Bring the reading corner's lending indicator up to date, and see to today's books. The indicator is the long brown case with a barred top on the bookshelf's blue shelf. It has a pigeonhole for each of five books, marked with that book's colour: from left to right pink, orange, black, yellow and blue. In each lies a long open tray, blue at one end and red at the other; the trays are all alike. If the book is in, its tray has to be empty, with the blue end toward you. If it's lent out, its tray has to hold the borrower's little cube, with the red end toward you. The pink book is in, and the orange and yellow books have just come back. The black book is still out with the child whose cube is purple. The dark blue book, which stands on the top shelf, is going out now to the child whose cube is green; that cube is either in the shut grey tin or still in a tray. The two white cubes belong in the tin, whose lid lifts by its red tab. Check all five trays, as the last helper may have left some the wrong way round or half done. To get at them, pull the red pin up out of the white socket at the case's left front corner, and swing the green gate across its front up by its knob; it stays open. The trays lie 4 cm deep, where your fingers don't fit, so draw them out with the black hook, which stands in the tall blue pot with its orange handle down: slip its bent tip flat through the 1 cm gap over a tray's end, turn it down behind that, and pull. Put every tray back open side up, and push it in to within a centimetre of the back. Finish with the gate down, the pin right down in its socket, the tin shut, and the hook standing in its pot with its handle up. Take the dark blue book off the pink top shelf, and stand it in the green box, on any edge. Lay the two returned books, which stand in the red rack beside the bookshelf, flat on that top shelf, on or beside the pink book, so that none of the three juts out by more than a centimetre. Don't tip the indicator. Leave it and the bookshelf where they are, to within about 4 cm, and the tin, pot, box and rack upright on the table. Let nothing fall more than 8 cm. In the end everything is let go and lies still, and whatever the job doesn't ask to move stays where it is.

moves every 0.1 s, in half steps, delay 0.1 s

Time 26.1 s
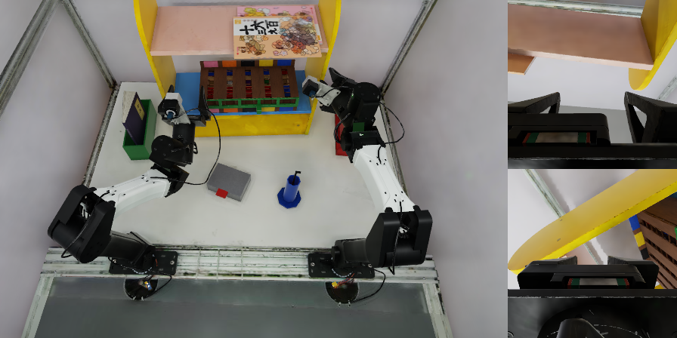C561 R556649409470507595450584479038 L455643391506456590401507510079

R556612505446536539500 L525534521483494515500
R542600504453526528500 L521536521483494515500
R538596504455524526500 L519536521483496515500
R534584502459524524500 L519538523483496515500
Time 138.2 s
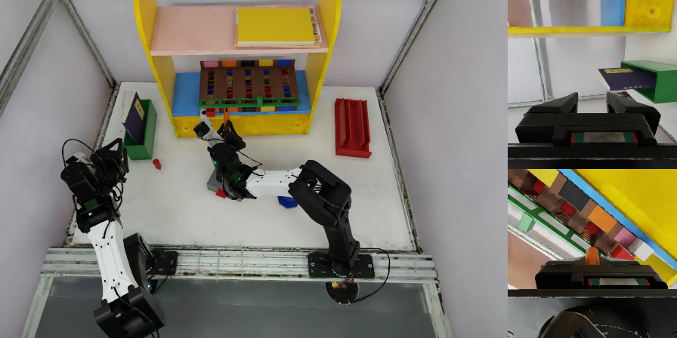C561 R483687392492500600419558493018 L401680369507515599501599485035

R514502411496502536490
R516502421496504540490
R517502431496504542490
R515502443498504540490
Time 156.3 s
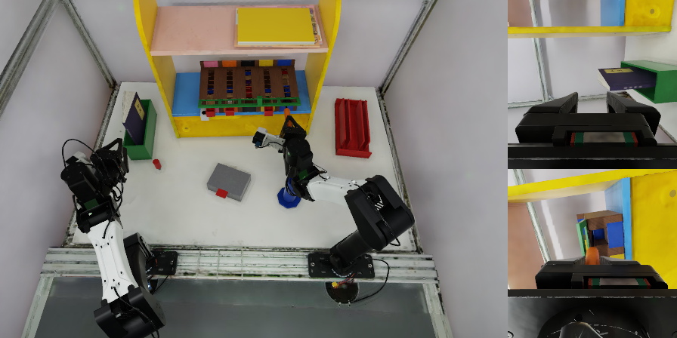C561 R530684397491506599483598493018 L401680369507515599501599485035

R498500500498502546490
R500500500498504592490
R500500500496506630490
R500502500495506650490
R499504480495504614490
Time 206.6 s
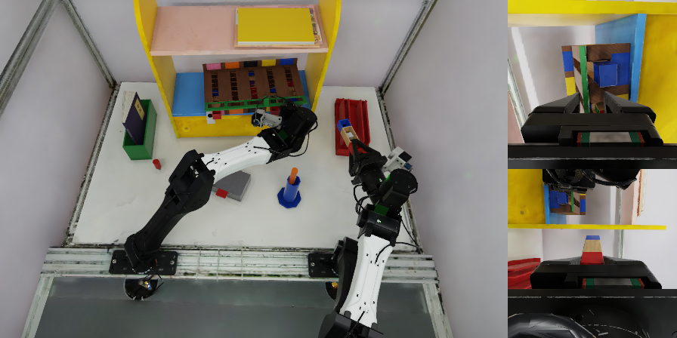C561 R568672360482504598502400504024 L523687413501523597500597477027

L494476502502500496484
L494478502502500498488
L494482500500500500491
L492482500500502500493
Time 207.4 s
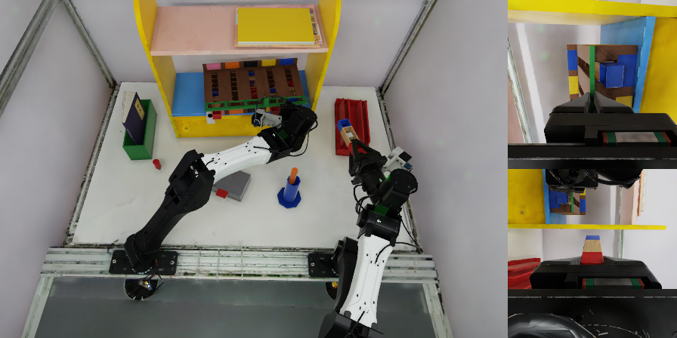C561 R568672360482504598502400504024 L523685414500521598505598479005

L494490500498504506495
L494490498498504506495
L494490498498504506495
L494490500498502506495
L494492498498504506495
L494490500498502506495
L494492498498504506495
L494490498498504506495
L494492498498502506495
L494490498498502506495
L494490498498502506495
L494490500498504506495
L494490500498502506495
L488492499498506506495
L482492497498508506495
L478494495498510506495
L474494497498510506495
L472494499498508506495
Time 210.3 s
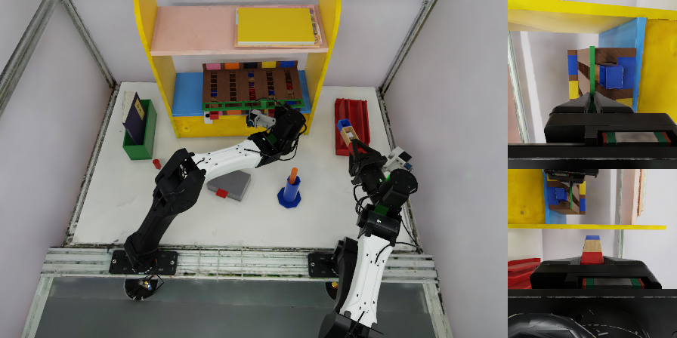C561 R568672360482504598502400504024 L521685411512521597504598478005

L473498513498494510495
L475496513500494508495
L475496513500494508495
L475496513500494508495
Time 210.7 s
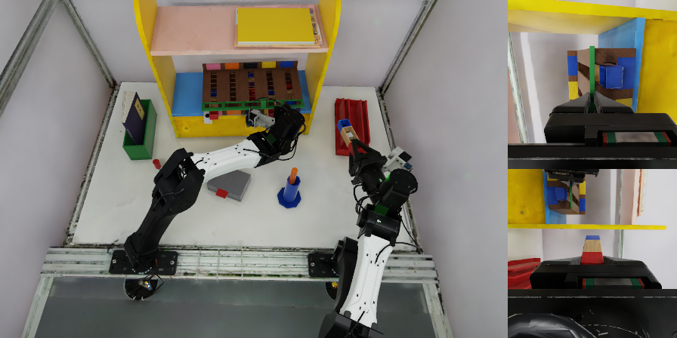C561 R568672360482504598502400504024 L521685411513522597504597478005

L475496513500494508495
L475496513500492508495
L475496513500492508495
L475496513500492508495
L475496513500492508495
L475496513500492508495
L475496513500494508495
L465496518500494508495
L453498524500494508495
L445498529500492508495
L440500535502490508495
L444498537504488508495
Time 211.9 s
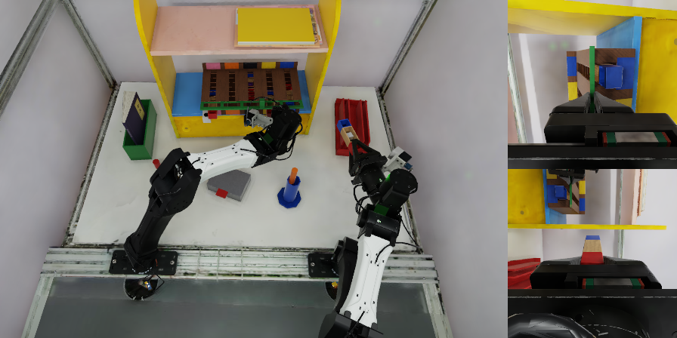C561 R568672360482504598502400504024 L520685410516523596503597476005

L448498536504486508495
L450498536504484508495
L457498532504484508495
L463498530504484508495
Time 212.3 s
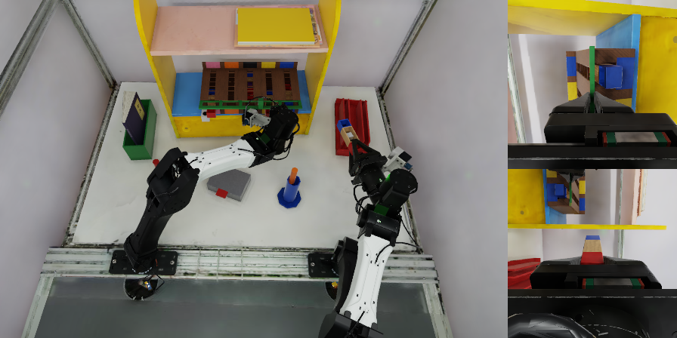C561 R568672360482504598502400504024 L519685410517523596502597476005

L469498527504484508495
L473498525504484508495
L479496523504484506495
L483496521504484506495
L485496519504484506495
L485496521504484506495
L485496521504484506495
L485496521506484506495
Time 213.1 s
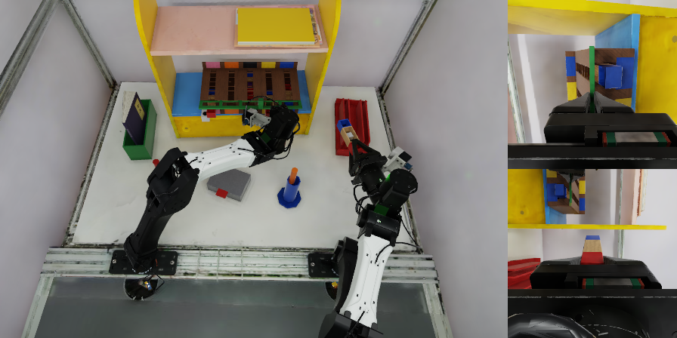C561 R568672360482504598502400504024 L519685410517524596502597475005

L483496521506484506495
L483496521506484506495
L483496519506484506495
L483496519506484506495
L483496521506484506495
L485496521506484506495
L483496521506484506495
L483496521506484506495
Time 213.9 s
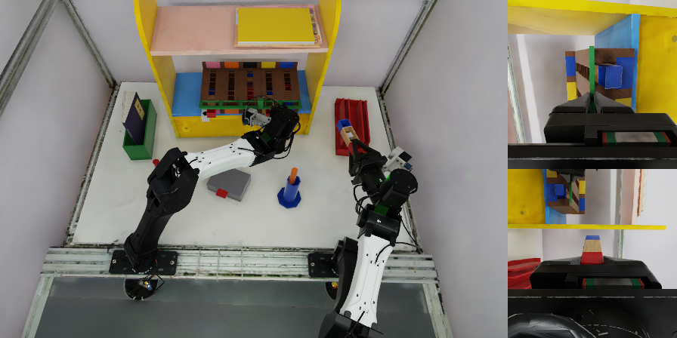C561 R568672360482504598502400504024 L519685410517524595501597475006

L483496519506484506495
L483496519506484506495
L489496513506484506495
L494496504506484506495
L498496500506484506495
L502496496506484506495
L500496496508484506521
L500496496508484504520
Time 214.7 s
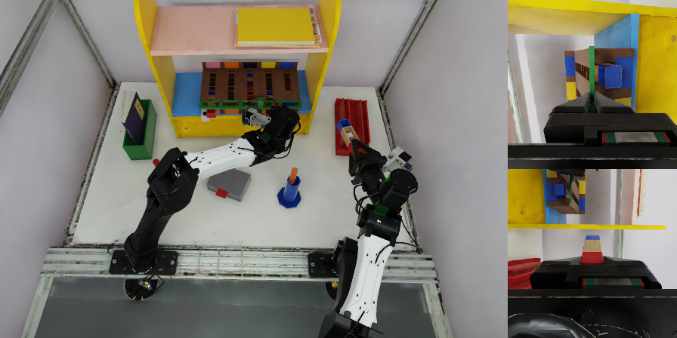C561 R568672360482504598502400504024 L519685410517525595501597475006

L504498496508486500515
L528496489506496490500
L541494484505502486500
L547494482505504482500
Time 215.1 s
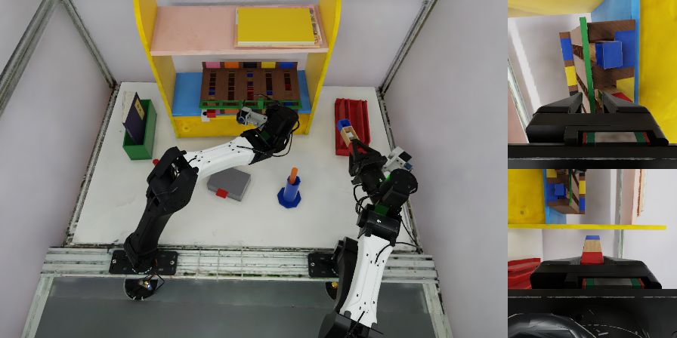C561 R568672360482504598502400504024 L513685412505525597493597475024

L548486460505506480500
L547480436507506480500
L544480416509508478519
L544474404511508475519
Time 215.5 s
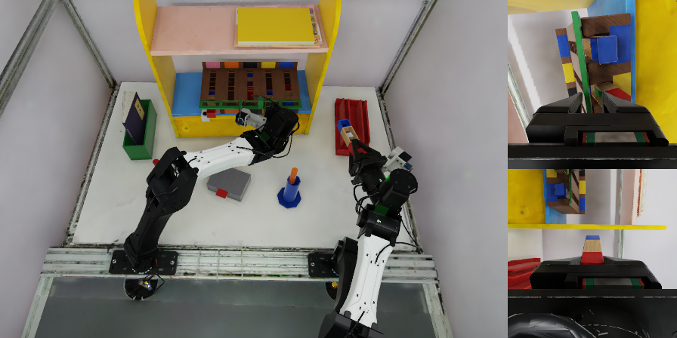C561 R568672360482504598502400504024 L511686410503525597490596475029

L548480422517512473510
L552498448523514471500
L555508467529516471500
L555504475533516468500
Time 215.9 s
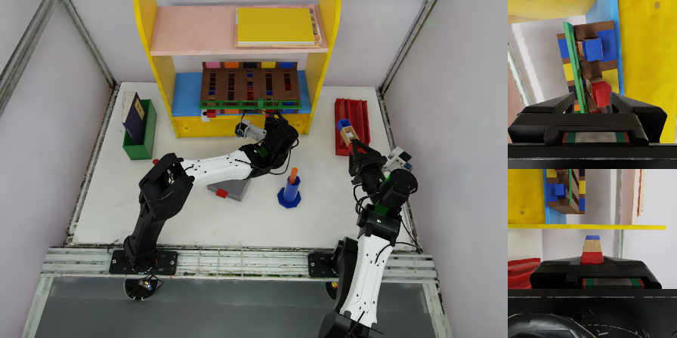C561 R568672360482504598502400504024 L512688401506522597488597479043

L559492477534518466500
L561496477532518466500
L561510479529518471500
L561514479523520473500
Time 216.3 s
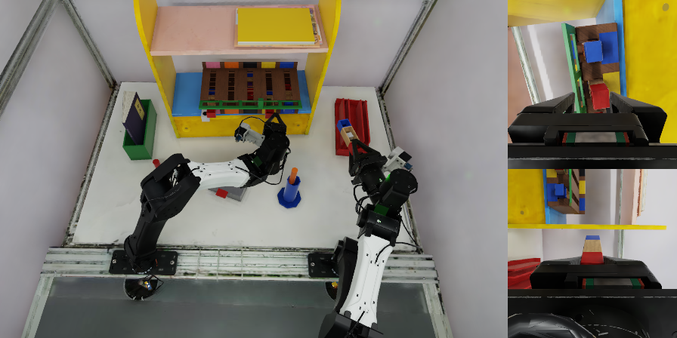C561 R568672360482504598502400504024 L512690401509509599491599492043

L559508477519518475500
L555504481513518475500
L553502486511516475500
L553510488507516478500
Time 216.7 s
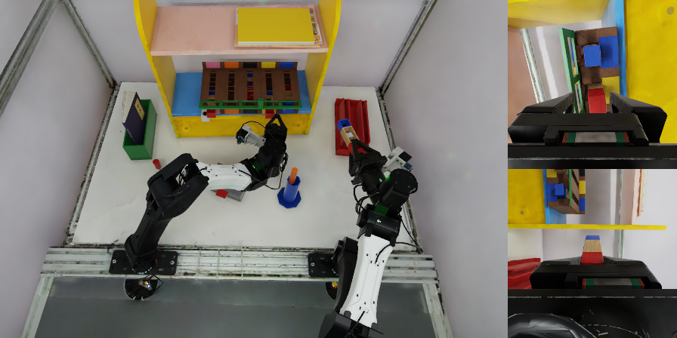C561 R568672360482504598502400504024 L513692402510502599493600499043

L554516492505516478500
L555512487505518478500
L557502483507518476500
L557494481507518476500
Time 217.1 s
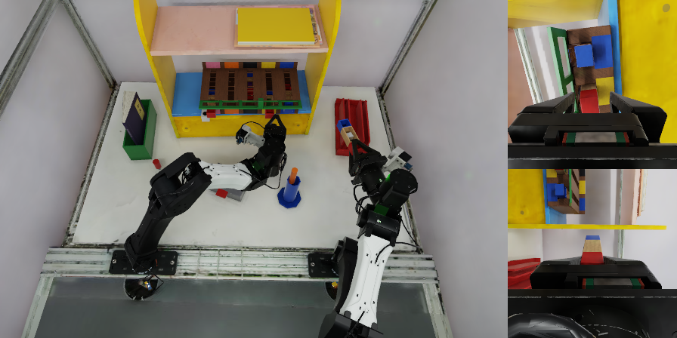C561 R568672360482504598502400504024 L513694404510502599491600498043

L557492479507518476500
L557494479505516476500
L555494479505516476500
L555494479505516476500
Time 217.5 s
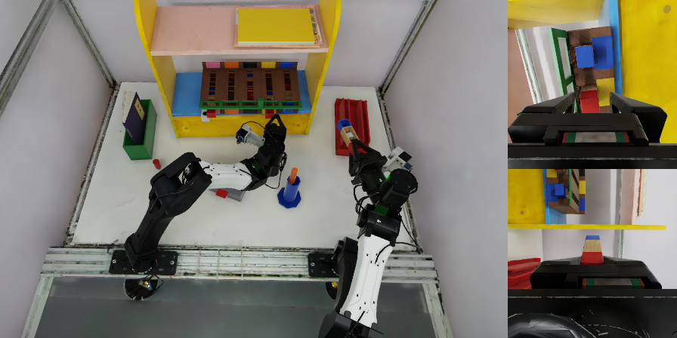C561 R568672360482504598502400504024 L513694404511502599492600499043

L555498477505516476500
L555498477505516476500
L555498477505516476500
L555498477505516476500
L555498477505516476500
L547496480505514478500
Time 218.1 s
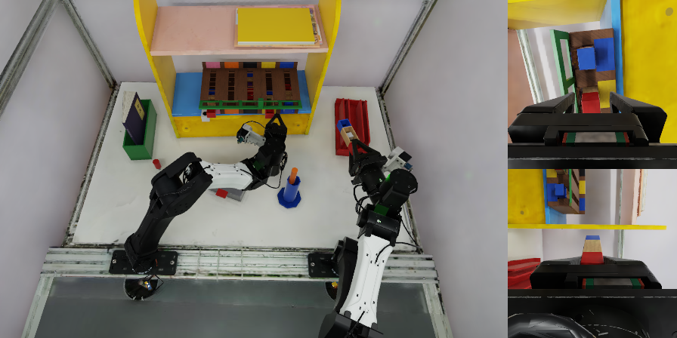C561 R568672360482504598502400504024 L514694404512501599493600499043

L535492480503512482500
L521486487503508486500
L512484493503504488500
L508484496504502490500
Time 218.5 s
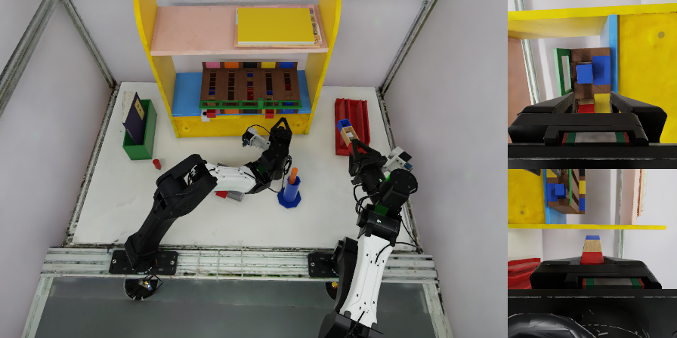C561 R568672360482504598502400504024 L519696402517500599498600500043

L508486496504502490500
L508486496504502492500
L508488496504502492500
L508490496502502492500
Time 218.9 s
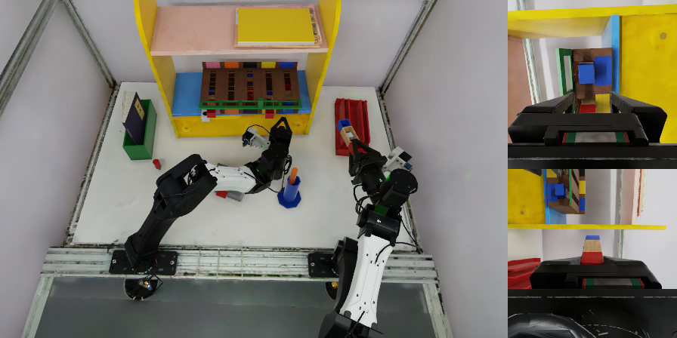C561 R568672360482504598502400504024 L519695402517500599499600500043

L506490496502502492500
L506490496502502492500
L508490496502502494500
L508490496502502494500
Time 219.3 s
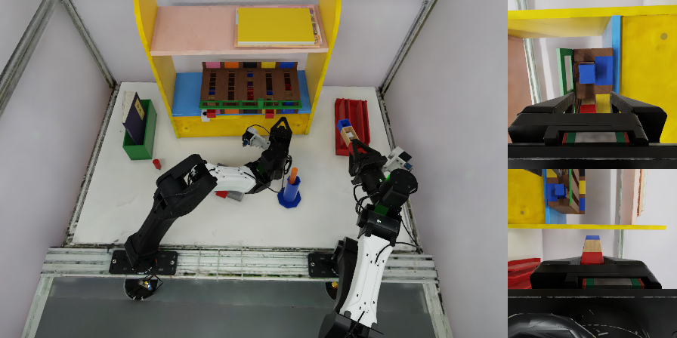C561 R568672360482504598502400504024 L519695402517500599500600500043

L506490496502502494500
L506490496502502494500
L506490496502502494500
L506492496502502494500
L506490496502502494500
L506490498502502494500
L506490496502502494500
L506492496502502494500
L506492496502502494500
L506490496502502494500
L506492498502502494500
L506490498
L506490496
L504490498
L504492498
L504492498
L504490496
L504492496
L504492498
L504492496
L506490502
L506490508
L509490514
L507496518
L503504518
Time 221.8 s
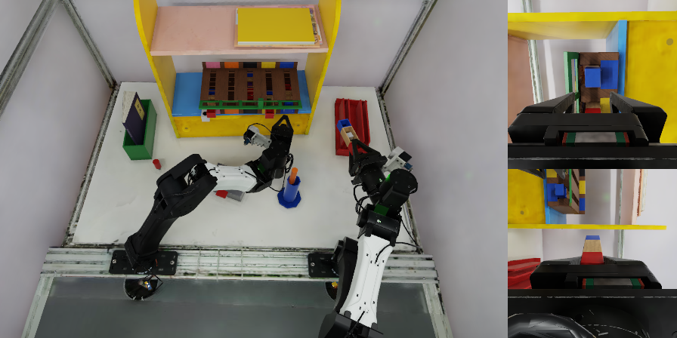C561 R568672360482504598502400504024 L520693403518498598502600502043

L499508514
L498508508
L500506504
L500506504
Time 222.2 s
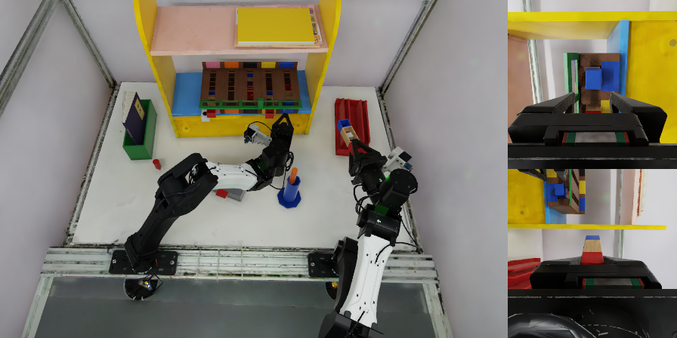C561 R568672360482504598502400504024 L520693404518498598502600502043

L500506504
L500506504
L500504504
L498504504
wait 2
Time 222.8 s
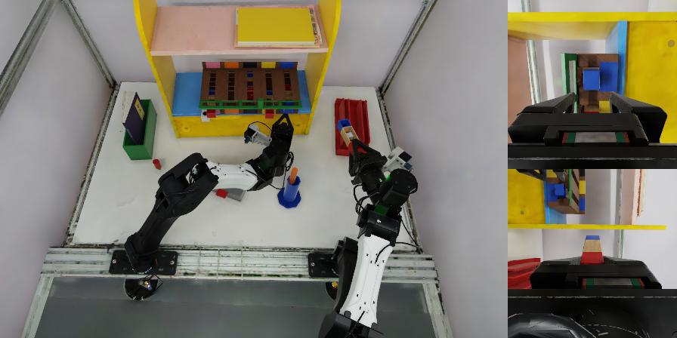C561 R568672360482504598502400504024 L521694405518498598503600501043

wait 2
L503500514
L505500526
L508500534
L506500534500498502500
L505502522
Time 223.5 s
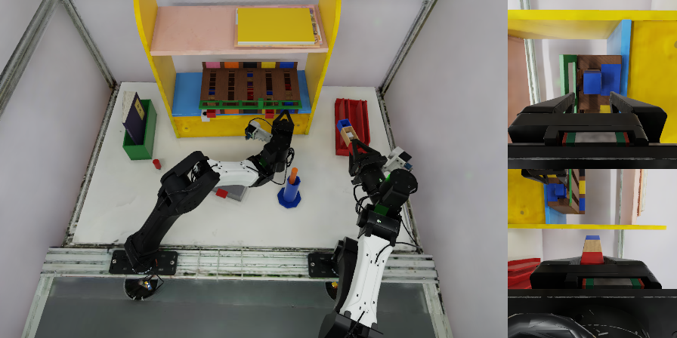C561 R568672360482504598502400504024 L521694408517498598503600502043

L507502518
L507502516
L507500518
L505502516
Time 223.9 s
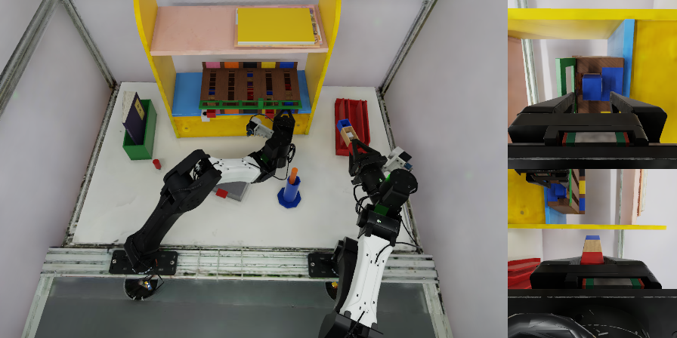C561 R568672360482504598502400504024 L522694412517498599503600502043

L503502516
L505502516
L505500516
L502498510
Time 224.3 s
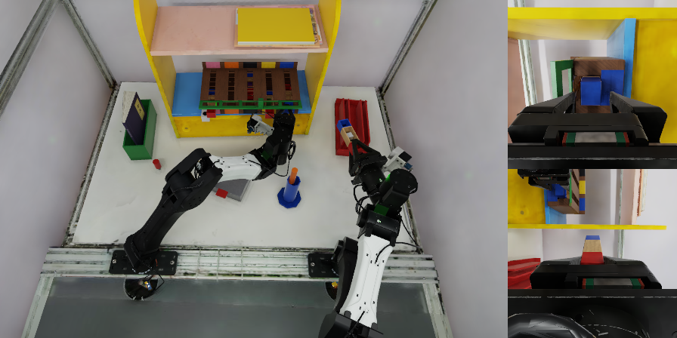C561 R568672360482504598502400504024 L523694415517498599503600501043

L502496506
L502496502
L502494500
L500494500
